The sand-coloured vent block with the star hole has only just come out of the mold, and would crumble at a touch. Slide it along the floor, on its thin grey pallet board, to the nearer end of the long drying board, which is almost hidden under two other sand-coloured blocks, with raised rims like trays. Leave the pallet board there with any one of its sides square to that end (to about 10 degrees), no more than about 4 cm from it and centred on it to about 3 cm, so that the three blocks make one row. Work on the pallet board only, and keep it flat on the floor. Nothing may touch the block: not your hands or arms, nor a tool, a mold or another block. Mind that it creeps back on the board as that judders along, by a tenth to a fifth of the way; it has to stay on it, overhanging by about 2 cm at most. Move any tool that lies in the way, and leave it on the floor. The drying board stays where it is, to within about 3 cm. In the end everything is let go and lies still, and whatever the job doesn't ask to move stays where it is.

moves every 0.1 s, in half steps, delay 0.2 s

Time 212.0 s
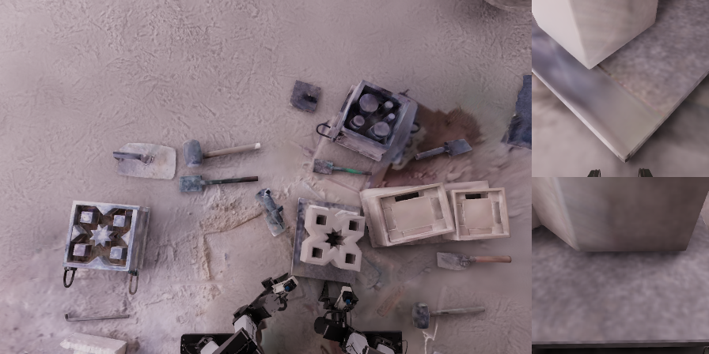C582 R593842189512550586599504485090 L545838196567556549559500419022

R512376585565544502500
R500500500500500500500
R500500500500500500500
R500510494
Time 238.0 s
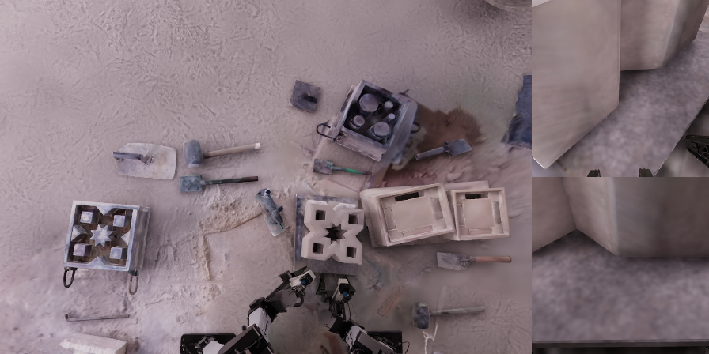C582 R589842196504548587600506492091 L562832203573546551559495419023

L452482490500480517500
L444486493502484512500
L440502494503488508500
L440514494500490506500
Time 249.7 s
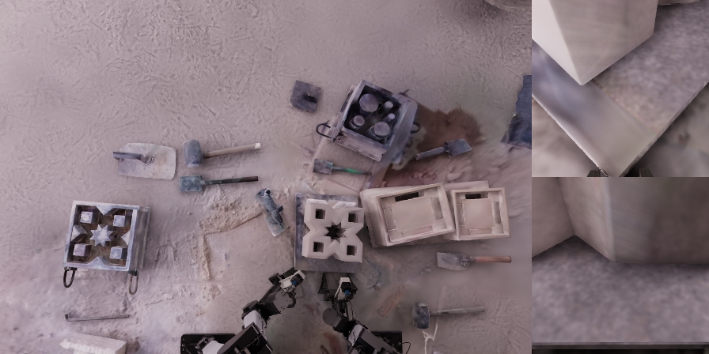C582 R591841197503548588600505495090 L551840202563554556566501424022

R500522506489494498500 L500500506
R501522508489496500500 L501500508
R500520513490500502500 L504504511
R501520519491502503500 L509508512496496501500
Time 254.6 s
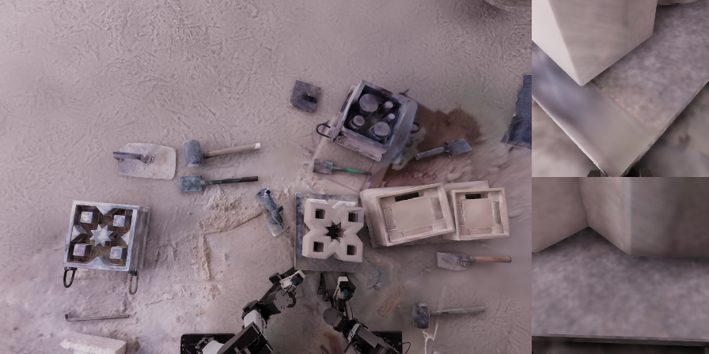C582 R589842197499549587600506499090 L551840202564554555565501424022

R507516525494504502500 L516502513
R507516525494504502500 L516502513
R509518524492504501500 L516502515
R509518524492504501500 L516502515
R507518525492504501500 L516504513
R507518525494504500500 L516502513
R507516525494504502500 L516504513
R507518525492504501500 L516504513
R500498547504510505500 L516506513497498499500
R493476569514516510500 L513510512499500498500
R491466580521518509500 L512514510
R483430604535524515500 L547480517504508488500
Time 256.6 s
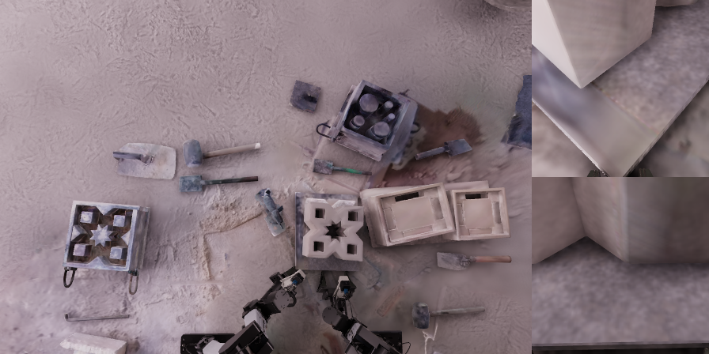C582 R589841199501547588600506495090 L552840202564553556565500424022

R504508482491486499500 L494492496496490506500
R506514481490486497500 L497490497497490503500
R502512489490488497500 L499490503500490500500
R500508500493492498500 L501494502499492498500
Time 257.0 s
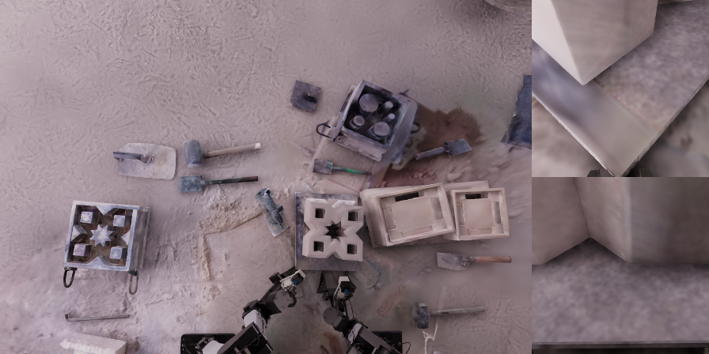C582 R589841198499548588600507497090 L551840202563555556566501425022

R501508508494496500500 L504494505499494498500
R500508513 L505496507499494498500
R497506514496498501500 L507496508
R493506515497498503500 L512498510
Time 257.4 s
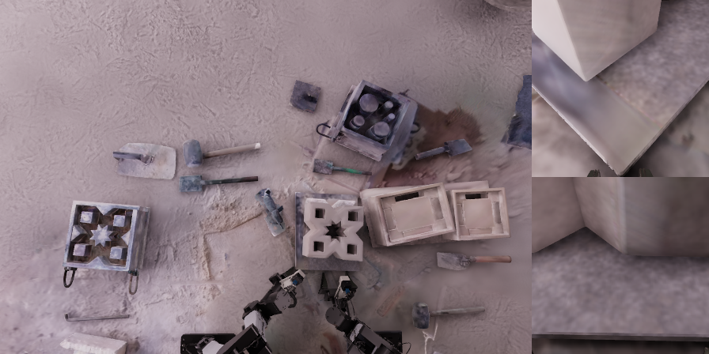C582 R590842198498550587600506499090 L551840202561555556567501426022

R492506520 L516500513
R492506524498500505500 L521500516499496498500
R492506524 L520500514
R492506524 L517500511
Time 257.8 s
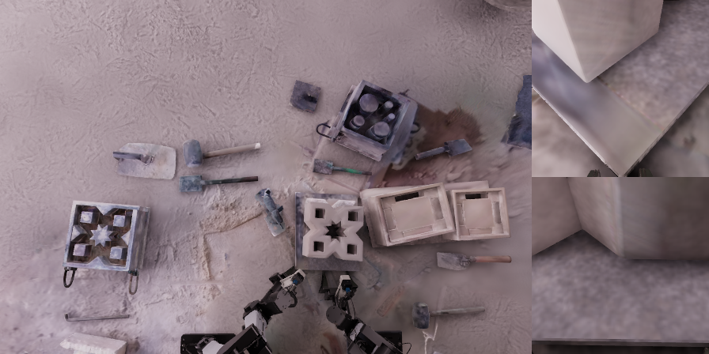C582 R590842199498550587600506498090 L551840202561556556567501426022

R492506524 L514498508
R492506524 L513498506
R492506524 L513498506
R492506524 L514498508
R492506524 L512498509
R492506524 L512498509
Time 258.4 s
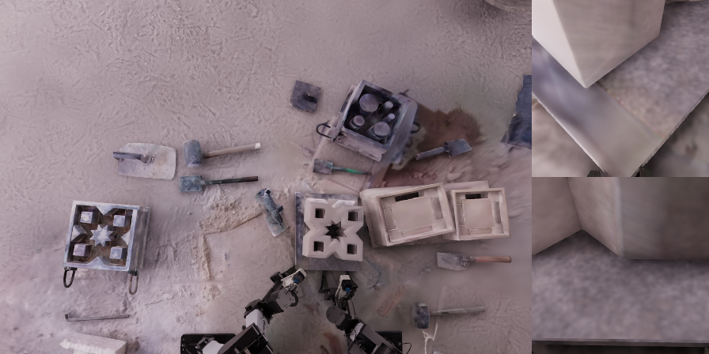C582 R590842199498550587600506498090 L552840203561556557568501426022

R492506524 L512498509
R492506524 L512498509
R492506524 L512498509
R492506524 L512498509
R492506524 L512498509
R492506524 L511498507
R485484546506506511500 L514500508
R477464566514510516500 L516502509499500498500
R468444586523514521500 L518506508499502498500
R470444586523512521500 L518504508
R462406610539516526500 L547468523506506487500
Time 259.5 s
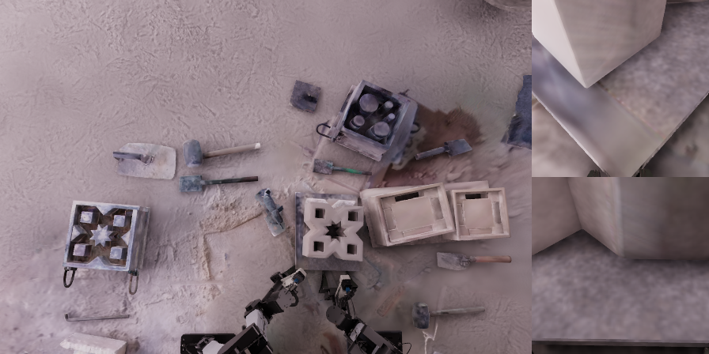C582 R590842199498551586600506498090 L552840203561556557568501427022

R461406608541516523500 L549468523506506487500
R463410607538514522500 L548468521506506487500
R500500500500500500500 L500500500500500500500
R500500500500500500500 L500500500
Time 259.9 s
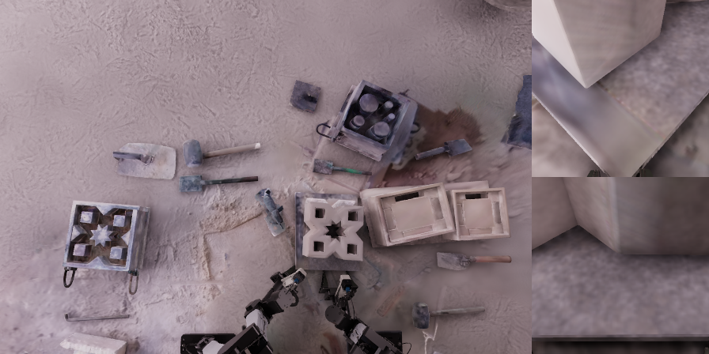C582 R590842199500551586600507496090 L552840203561556557568501427023

R497494510507502506500 L494506496
R495496508506502504500 L494506496
R506508500 L494506496
R508512497 L494506496
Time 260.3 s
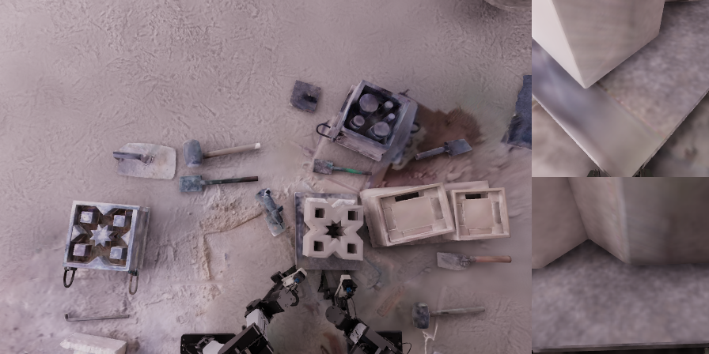C582 R589840200498549587599512496090 L553840203561556557568501426023

R508512497498500494500 L494506496
R513522489495492487500 L495502491500498500500
R517532481492486479500 L495498487502496499500
R518536479490486478500 L493498488
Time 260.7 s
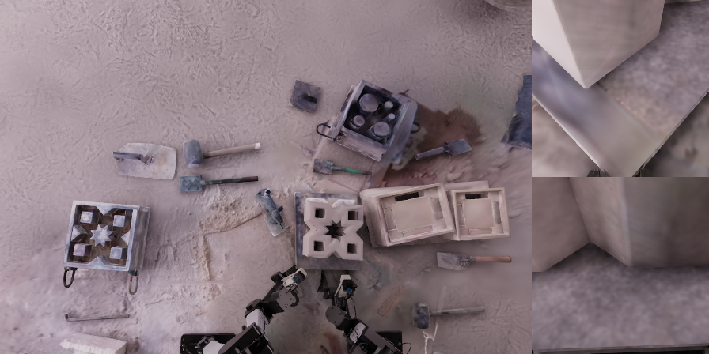C582 R589840200498548588599512496090 L553840203561555557568501426023

R516532486489490481500 L493498492
R509520497491492488500 L493498492
R508516505493496494500 L496500495
R507518508492498495500 L497502497
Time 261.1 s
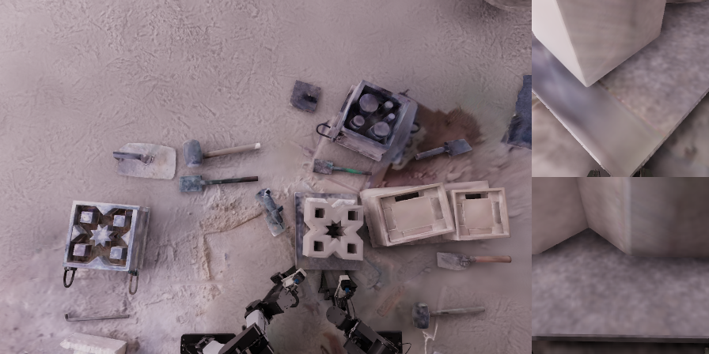C582 R590842199497549587600506500090 L552840203560555558569501427023

R508518510492500496500 L497502499
R506518515493500498500 L501504502497498499500
R506518521493502498500 L507506506
R505518526494502500500 L512506509
R505518526494504500500 L511506507
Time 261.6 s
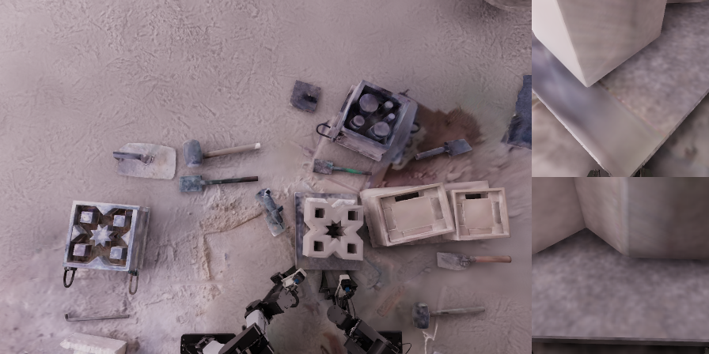C582 R590842199497549587600505500090 L552840203560555558569501428023

R505518526494504500500 L512506504
R505516526494504500500 L512506504
R505518526494504500500 L512506504
R503516526494504500500 L511506507
R505518526494504500500 L511506507
R503516526494504500500 L510506505
R503516526494504500500 L512506504
R503516526496504501500 L512506504
R503516526 L510506505
R505518526494504500500 L511506507
